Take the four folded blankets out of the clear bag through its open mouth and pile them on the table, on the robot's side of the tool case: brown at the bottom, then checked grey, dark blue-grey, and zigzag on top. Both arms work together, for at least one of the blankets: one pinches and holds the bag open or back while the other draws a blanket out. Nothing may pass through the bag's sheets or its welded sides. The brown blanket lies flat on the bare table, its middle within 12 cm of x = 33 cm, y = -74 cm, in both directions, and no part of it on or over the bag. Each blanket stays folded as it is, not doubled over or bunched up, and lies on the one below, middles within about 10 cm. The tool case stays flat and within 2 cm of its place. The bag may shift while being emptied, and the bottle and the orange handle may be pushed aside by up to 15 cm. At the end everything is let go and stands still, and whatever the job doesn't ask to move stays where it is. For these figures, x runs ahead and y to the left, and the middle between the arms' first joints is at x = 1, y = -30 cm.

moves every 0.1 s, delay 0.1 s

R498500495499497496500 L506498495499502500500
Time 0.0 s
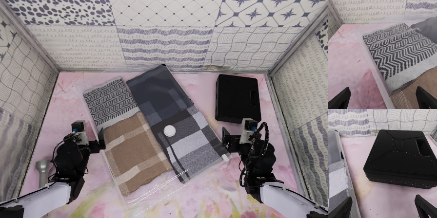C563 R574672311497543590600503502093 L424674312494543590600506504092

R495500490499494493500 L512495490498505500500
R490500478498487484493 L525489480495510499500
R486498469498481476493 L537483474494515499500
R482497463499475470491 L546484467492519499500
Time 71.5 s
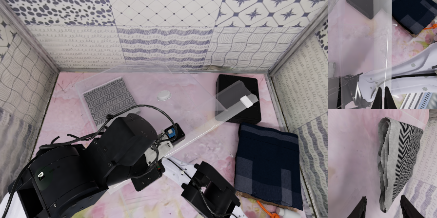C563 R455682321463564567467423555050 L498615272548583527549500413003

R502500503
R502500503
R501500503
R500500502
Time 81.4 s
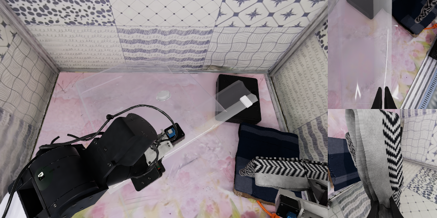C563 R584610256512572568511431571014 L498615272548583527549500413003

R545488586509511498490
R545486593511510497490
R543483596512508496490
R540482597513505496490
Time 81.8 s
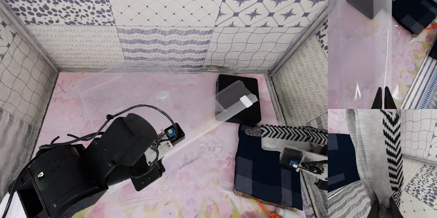C563 R595612279515574566517432572014 L498615272548583527549500413003

R536482596513504496490
R534487595513503496490
R532494594513503496490
R528502583511503496490
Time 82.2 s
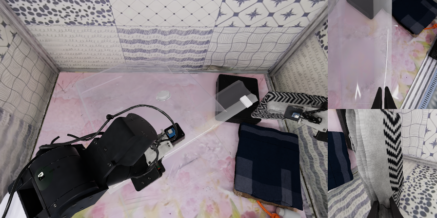C563 R606612305517570569518429568014 L498615272548583527549500413003

R524506573510502497490
R517511552509503497490
R513515536509503497490
R508523513507503498490 L501506498
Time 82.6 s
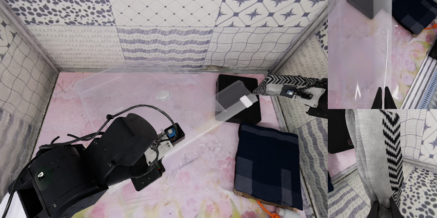C563 R613617322519568571517427566014 L498615272548583527549500413003

R504532498504503499490 L502512495
R499532474503503499490 L504528489
R496523459505503498490 L507537485
R495519448505503498490 L510544480503500497497
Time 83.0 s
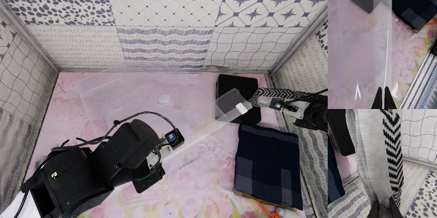C563 R611633315518572567519431570014 L498623270545586524548499413003

R495521445504503498490 L514545482504499495497
R494528445502502498490 L516546485505497494497
R492536444499501499490 L517547487505496494497
R491539443498500500490 L516547488506496493497
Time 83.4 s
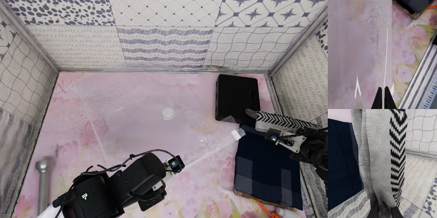C563 R607641292521572566521431569014 L499643260544587521546498411003

R491539442497500500490 L515548490506496493497
R490541443496499501490 L513548491506496493497
R488544446495499502490 L512548493506496493497
R488544452494498502490 L511547494505496493497
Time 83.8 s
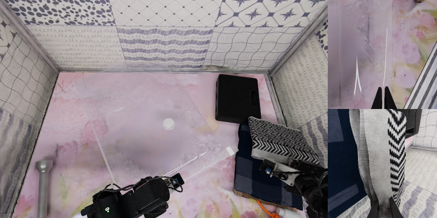C563 R603652272523572565522431569014 L499663253544587522546499411003

R487543455493497503490 L510549495505496493497
R488536466494497503490 L510544497504497494497
R488532473495496504490 L510539498504497495497
R489528482496496504490 L511525501504498494497
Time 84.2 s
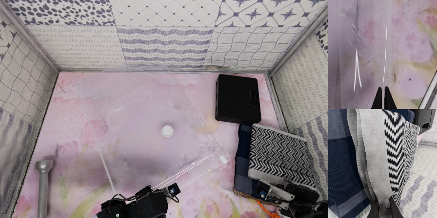C563 R601661258525573563523432570014 L499681249544587523547499412003

R490524487496496504490 L511517502504498494497
R491518494497496504490 L508508503503498495497
R493514497497496504490 L506503503503498497497
R494512499498497504490 L504501502502499498497
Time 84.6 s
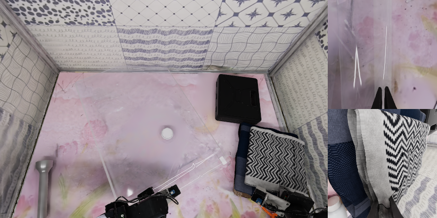C563 R600665254524574563522433571014 L501686249547584525548499412004

R495511499498498504490 L501502501
R495511499497498504490 L500504500
R496511500497499504490 L499504499
R496510500498499503490 L498504499
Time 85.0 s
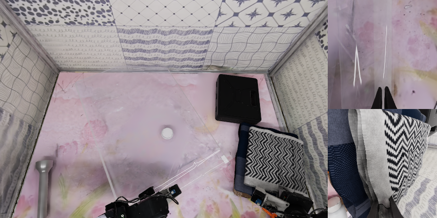C563 R599666254523574563522433571014 L502686249549583526548499413003

R497508499498500503490 L498503500
R499503500 L499502500
hold
hold
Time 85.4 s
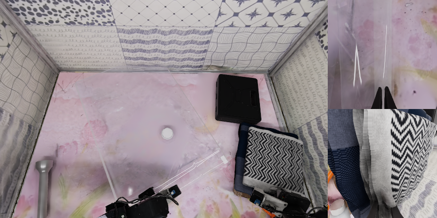C563 R598668253521576561523435573014 L502687249549583527549500413003

hold
R500498501
R501498501
R501498501
R501498500
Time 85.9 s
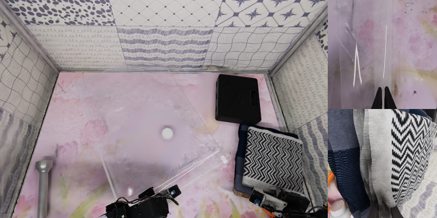C563 R598669253520576561523436573014 L502687249548583527549500413003

R501498500
R501495500500500499516 L500500500500500500517
R501492500500500499516 L500500500500500500517
R501490500500500499528 L500500500500500500528
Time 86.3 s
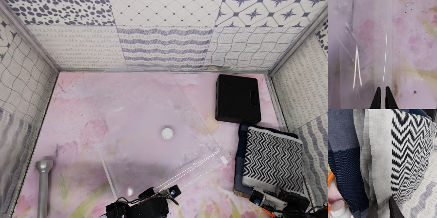C563 R598668253520576561524435573022 L502687249548583527549500413013

R501489500500500499516 L500500500500500500516
R500491499499500500520 L500500500500500500513
R499493498499500501513 L500500500500500500505
R499491497498500501507 L498494499
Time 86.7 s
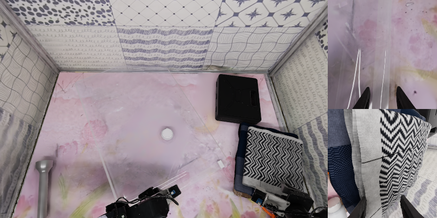C563 R599665254521575563522434572053 L502687249548583527549500413038

R498489497 L496488498
R498476496 L492472495
R498466494 L489456493
R497459493 L488444492
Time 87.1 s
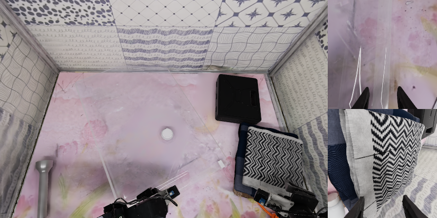C563 R599659254521575563522434571056 L500684248548584527549500413039

R496459492 L487441493
R494472492497500503500 L486455493
R494484492496500503500 L485470493499500504500
R494497492496499504500 L487486494498500505500
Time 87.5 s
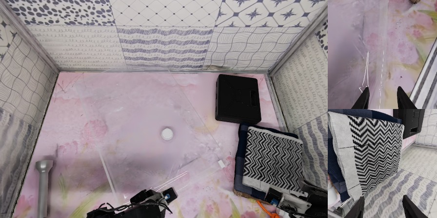C563 R599644254522573564521432570056 L498667246551581528549499413039

R495502493496500503500 L492492496499500504500
R497503495497500502500 L496492499
R497502496 L500489500
R498501496 L502488502
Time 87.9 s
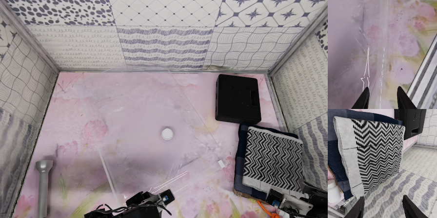C563 R598644253521575563523434572056 L495668245546585526549501413039

R499501496 L503487502
R499500497 L503488502501500497500
L502492501
L500496500
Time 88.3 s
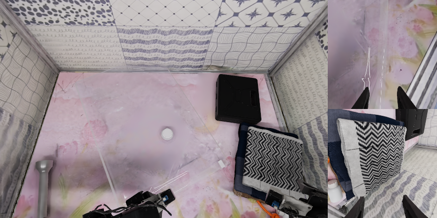C563 R598644253520576562523435572056 L495665245548584527549500413039

hold
hold
hold
hold
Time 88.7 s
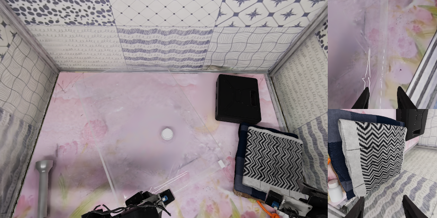C563 R598644252520576562523435573056 L495665245548584527549500413039

hold
hold
hold
hold
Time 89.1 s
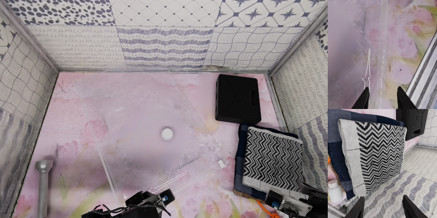C563 R598644252520576562523435573056 L495664245548583527549500413039

hold
hold
hold
hold
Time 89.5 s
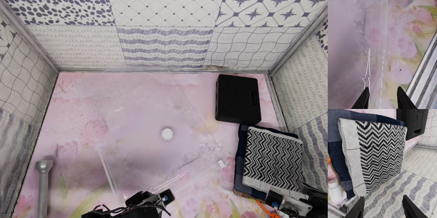C563 R598644252520576562523435573056 L495664245548583527549500413039

hold
hold
hold
hold
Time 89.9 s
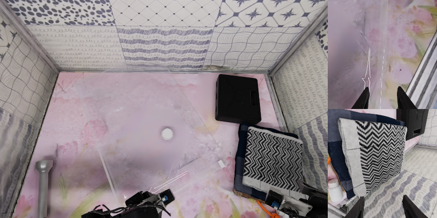C563 R598644252520576561523435573056 L495664245548583527549500413039

done
